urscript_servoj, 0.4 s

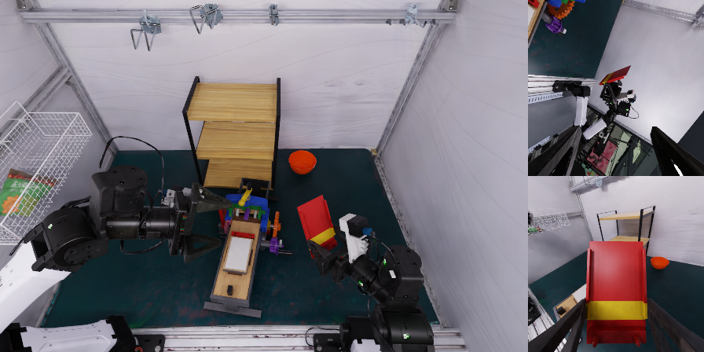R joints -2 19 42 -39 -36 -2, 175 -210 296, 80 57 -21, 55 -82 -13, 79. L joints -51 64 87 -48 24 -98, 146 17 405, 22 -90 -39, 39 -29 88, 91. Camera -139 -67 873, 66 0 -75, -1 -100 0
servoj([-0.0301, 0.3244, 0.7395, -0.6800, -0.6341, -0.0297]) # right
rq_move(38) # right
servoj([-0.8856, 1.1249, 1.5178, -0.8346, 0.4187, -1.7143]) # left
rq_move(4) # left

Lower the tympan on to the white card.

servoj([0.3046, 0.3522, 0.5717, 0.0113, -0.7076, -0.3165]) # right
rq_move(150) # right
servoj([-0.8862, 1.1345, 1.5063, -0.7955, 0.4268, -1.7115]) # left
rq_move(2) # left
